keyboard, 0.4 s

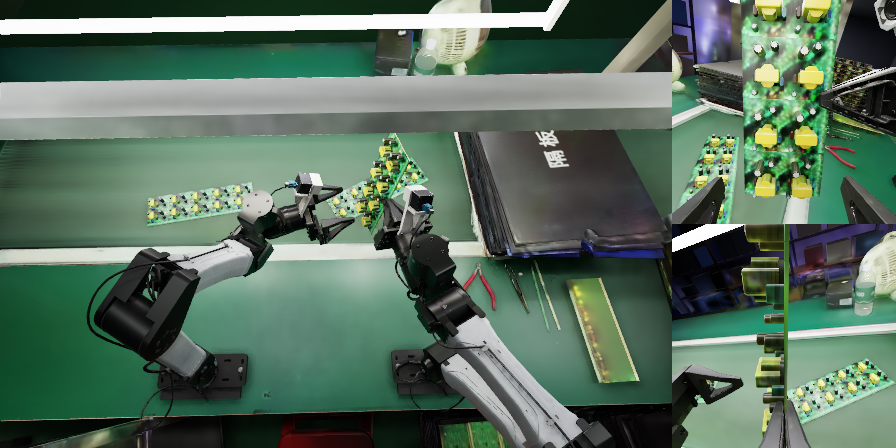R 107 612 311, -27 18 95, 94 25 22, 3. L 15 656 328, 96 1 28, 28 -19 -94, 86. Camera 859, 0 92 40, 100 0 0

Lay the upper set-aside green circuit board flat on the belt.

R> x3 L> d25 r1 w7 i1 x1
